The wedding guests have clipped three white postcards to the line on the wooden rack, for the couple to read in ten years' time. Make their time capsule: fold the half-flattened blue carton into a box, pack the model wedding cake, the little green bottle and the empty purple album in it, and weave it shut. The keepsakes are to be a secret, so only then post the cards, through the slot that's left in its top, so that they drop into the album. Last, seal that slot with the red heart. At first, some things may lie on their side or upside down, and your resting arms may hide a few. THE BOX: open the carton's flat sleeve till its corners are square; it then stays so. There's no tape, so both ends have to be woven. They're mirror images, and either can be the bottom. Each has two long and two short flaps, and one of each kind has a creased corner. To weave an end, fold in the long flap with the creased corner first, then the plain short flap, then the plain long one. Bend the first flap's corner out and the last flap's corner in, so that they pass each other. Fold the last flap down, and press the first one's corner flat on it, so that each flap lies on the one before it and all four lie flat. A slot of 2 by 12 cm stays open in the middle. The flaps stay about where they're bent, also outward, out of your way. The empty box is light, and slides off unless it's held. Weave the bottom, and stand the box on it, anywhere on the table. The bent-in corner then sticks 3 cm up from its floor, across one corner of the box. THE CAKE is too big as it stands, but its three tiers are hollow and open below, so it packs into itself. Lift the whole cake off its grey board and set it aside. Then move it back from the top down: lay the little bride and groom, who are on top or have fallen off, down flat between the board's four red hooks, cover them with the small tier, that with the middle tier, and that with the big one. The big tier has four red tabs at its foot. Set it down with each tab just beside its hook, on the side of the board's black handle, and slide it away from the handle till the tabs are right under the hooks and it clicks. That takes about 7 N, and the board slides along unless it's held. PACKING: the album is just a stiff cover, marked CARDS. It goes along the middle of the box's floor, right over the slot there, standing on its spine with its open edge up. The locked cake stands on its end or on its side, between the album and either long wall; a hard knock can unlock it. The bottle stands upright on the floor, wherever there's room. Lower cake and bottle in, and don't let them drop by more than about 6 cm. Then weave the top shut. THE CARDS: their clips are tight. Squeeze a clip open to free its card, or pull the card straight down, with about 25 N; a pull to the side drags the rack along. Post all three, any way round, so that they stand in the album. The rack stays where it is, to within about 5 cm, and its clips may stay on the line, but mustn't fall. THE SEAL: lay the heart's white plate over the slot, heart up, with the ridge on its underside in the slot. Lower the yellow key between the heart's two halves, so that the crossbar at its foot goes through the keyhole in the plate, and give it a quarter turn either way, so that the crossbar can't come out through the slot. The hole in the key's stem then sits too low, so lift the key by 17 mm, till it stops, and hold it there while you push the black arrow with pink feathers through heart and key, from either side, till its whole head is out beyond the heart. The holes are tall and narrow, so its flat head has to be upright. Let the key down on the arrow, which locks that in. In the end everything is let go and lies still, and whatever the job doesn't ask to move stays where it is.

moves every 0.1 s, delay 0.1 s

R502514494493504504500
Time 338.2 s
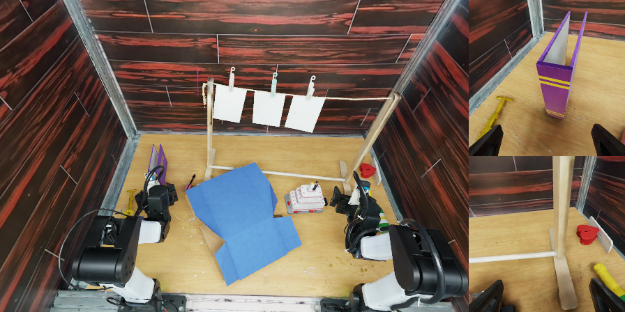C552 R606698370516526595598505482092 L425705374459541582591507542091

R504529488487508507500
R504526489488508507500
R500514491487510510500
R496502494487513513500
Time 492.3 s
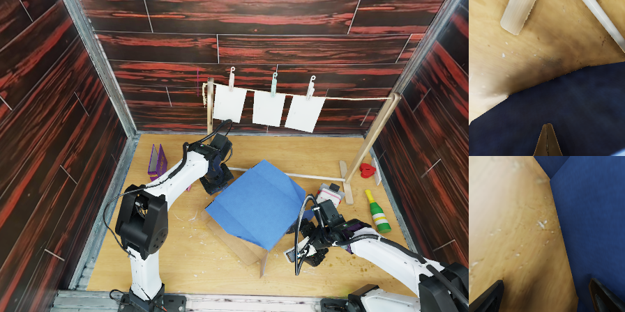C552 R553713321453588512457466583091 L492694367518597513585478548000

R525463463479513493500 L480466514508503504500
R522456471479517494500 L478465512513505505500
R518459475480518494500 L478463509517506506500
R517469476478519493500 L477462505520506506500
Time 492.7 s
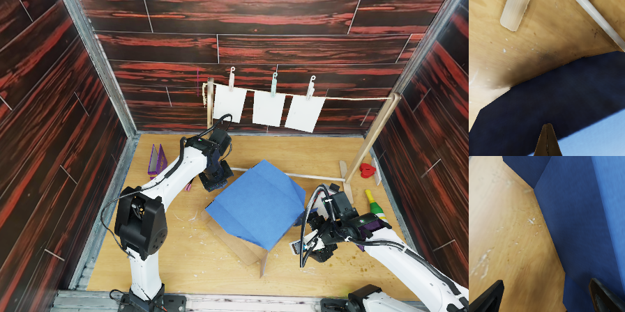C552 R554696322453587515468467589091 L491688366519597514588476542000

R517485474479515492500 L478471507518504506500
R511488482481516492500 L481478504517504508500
R506489490482517492500 L485484500517504509500
R501483499483519492500 L485484493518505511500
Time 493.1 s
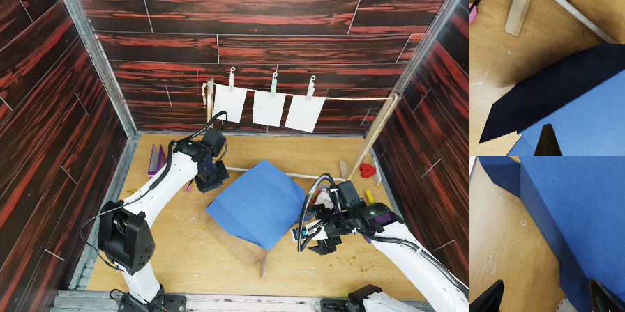C552 R553686324454588516483474595091 L489682360519596521591475532000

R503488497485515493500 L485482499517503509500
R499493498485517492500 L488479499519503509500
R495497500483518491500 L491481497520504511500
R491497502483518491500 L493484493519504512500
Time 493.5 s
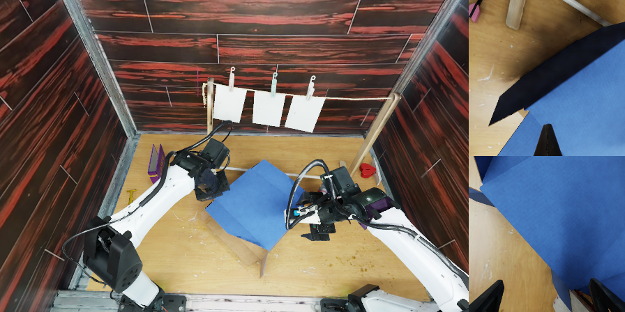C552 R548679331456588518496478597091 L490680351517595528595477521000

R490499506484521491500 L495482489520505512500
R491503505483523491500 L494480489522505513500
R495506501484520491500 L493482493521503512500
R496508501485521491500 L493481492521503512500
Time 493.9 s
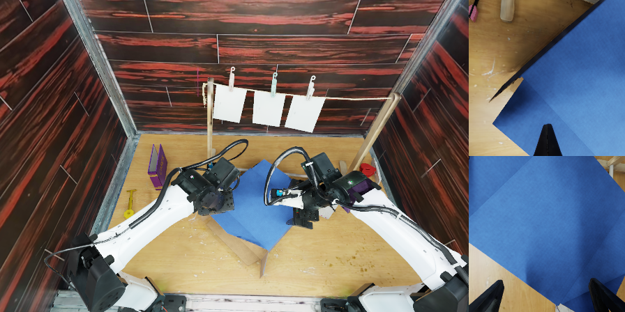C552 R538675339458589519513485598091 L494678338514592536599484504000

R496509500485522490500 L492481490521502512500
R497509499486520490500 L491483492519501511500
R497511499486521490500 L491482489520501511500
R500513498486522490500 L491482488521500511500
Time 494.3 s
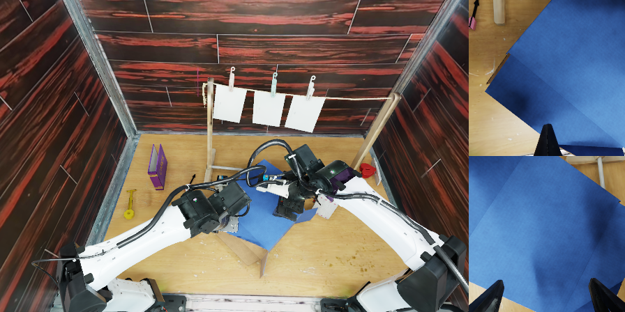C552 R532674344462590520530491595091 L496676328512589544599492489000

R502512496487520490500 L490484491520499510500
R501514496487520490500 L495485489521500508500
R501515496487522489500 L498486489523499507500
R503515495488520489500 L498487493522499506500
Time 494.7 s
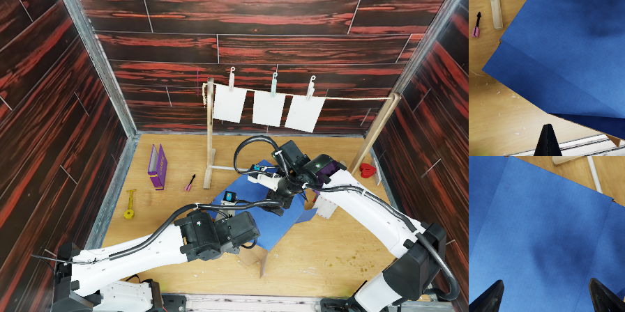C552 R525675349466591522549498587091 L498676314510584553596505474000

R504517494488520489500 L504490494522500504500
R505517493488521489500 L508494496522500503500
R505516493489520489500 L511496496522500503500
R504518493490518490500 L517501495522502503500
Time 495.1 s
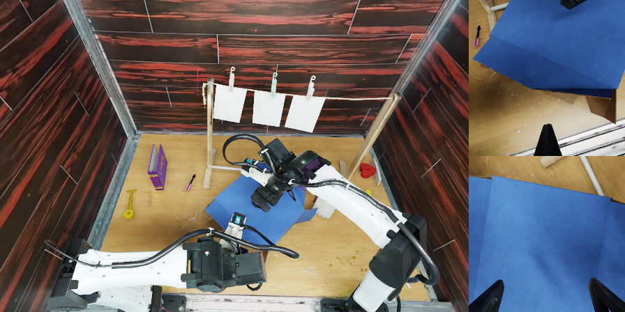C552 R520676351468592522562502578091 L502677306513579560593512465000

R505519493491516490500 L520503496523503503500
R507518494492513490500 L521503498522503501500
R507519494493509490500 L525503497523505501500
R507520494494505491500 L527504496524506500500
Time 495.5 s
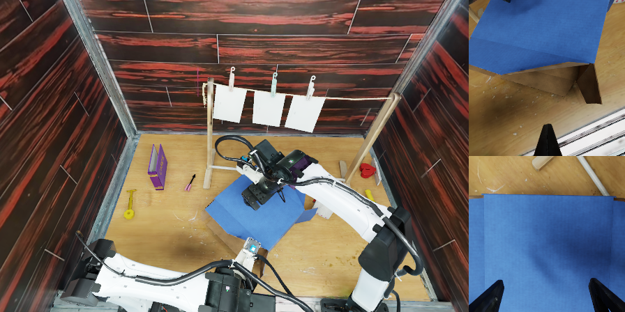C552 R516679352471593522571505570091 L507683297514572568587523457000

R508519494495503491500 L526502499522505499500
R512520491495501490500 L527502498522506500500
R516522489494501489500 L527499500522506499500
R519524486493500488500 L527498500522506499500
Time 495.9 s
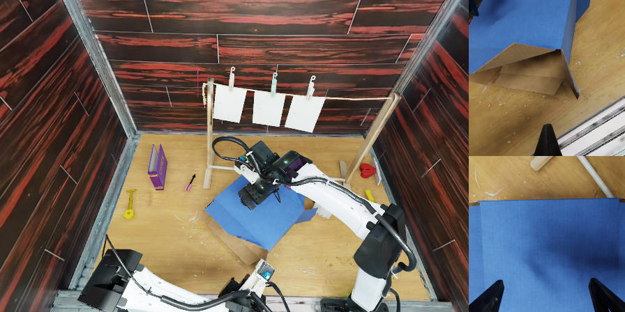C552 R514680353471593523572506569091 L513690291518564575579536451000

R522527484492500486500 L524497500518505498500
R523527483491500486500 L521494503515503496500
R523525483491500486500 L519491505513502495500
R524526482491500485500 L517488508512500494500
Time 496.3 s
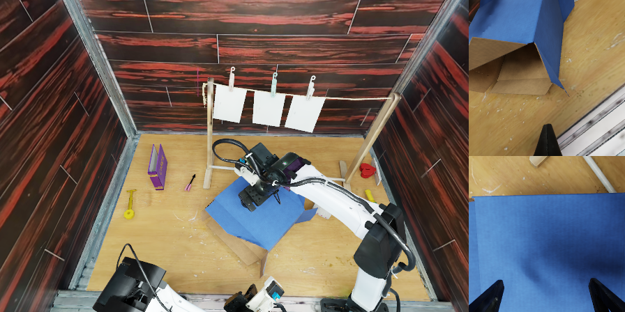C552 R515683352472594521572506569091 L516694286520559578573543448000

R524527482490500485500 L515486510511499494500
R524526482490500485500 L514484512510499493500
R525526481490500484500 L512484513510498493500
R526527480490500484500 L512484513509498493500
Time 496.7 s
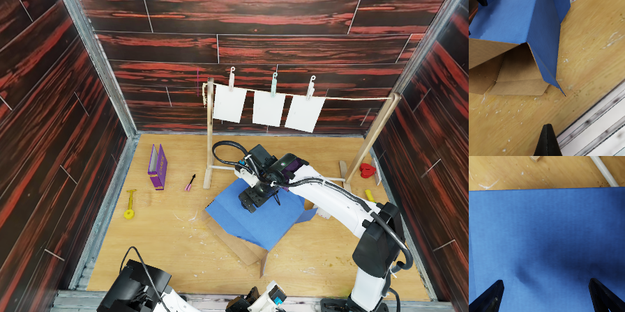C552 R515685352474595520573506569091 L516695286521558579573544448000

R527527479489500484500 L512484513509498493500
R526526479489500484500 L510485512509499494500
R525523481490500485500 L507488510508499496500
R524520482491500486500 L504492508506499497500
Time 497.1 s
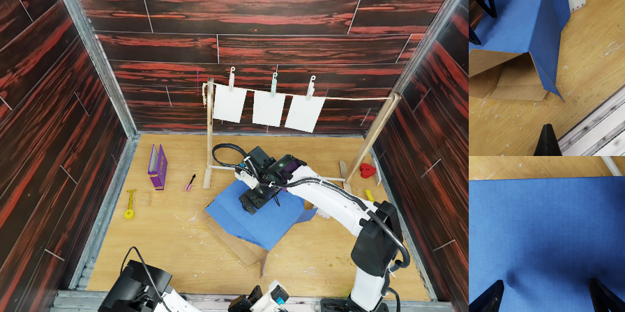C552 R516688351476596517573506568091 L519692287523554581575544450000

R524519482492500486500 L503494505504500498500
R524519482492500486500 L501496503
R524519482492500486500 L500498501
R523518482491500487500
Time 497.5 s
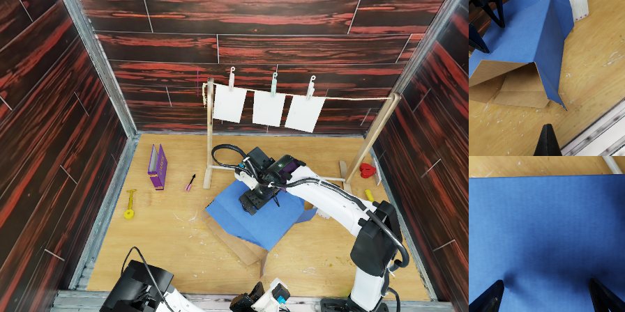C552 R516688351477596518573504569091 L520691288524550583576544452000

R523517482491500488500
R522516483491500489500
R522516483490500489500
R521516483490500489500
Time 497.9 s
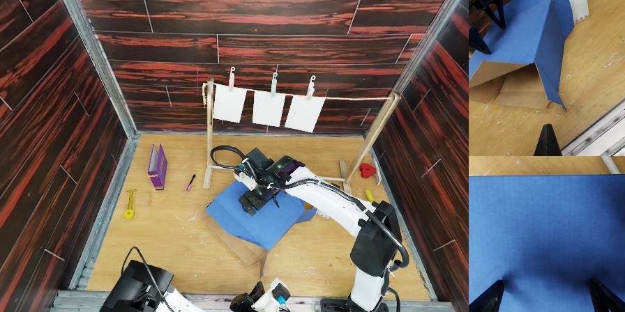C552 R516688351478596519572503569091 L520691288524550583576544452000

R521516482490500489500
R517517485490500490500
R515519487491500491500
R512521489491500491500
R510522491491500491500
R509522492491500492500
R508524492492500492500
R507525493492500492500
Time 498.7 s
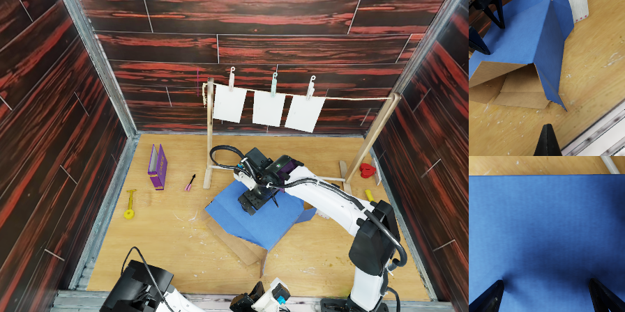C552 R516688351479596519572503569091 L520691289524550583576544452000

R505526494492500493500
R506526494492500493500
R509527491491500492500
R512527488490500491500
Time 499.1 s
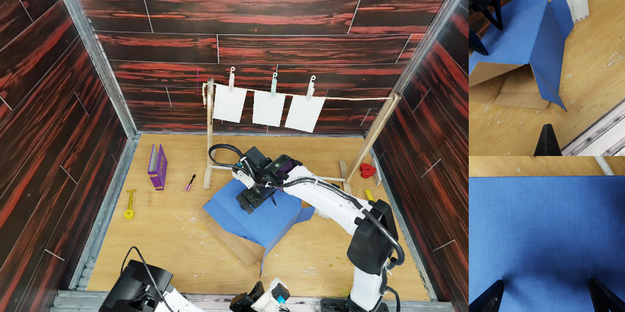C552 R514688353477595521572503569091 L520691289524550583576544452000

R513527487490500490500
R514527486489500490500
R515527486489500490500
R515527485489500490500
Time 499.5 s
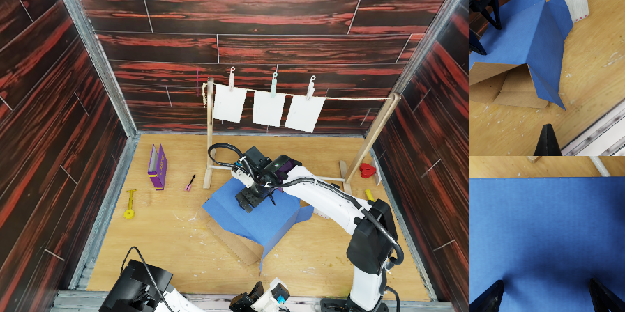C552 R513688354475594522572503569091 L519691288524550583576544452000

R516526485489500489500
R516526484489500489500
R516526484489500489500 L502505497502505505500
R516526484489500489500 L503510493503511510500
R516526484489500489500 L508513491502515512500
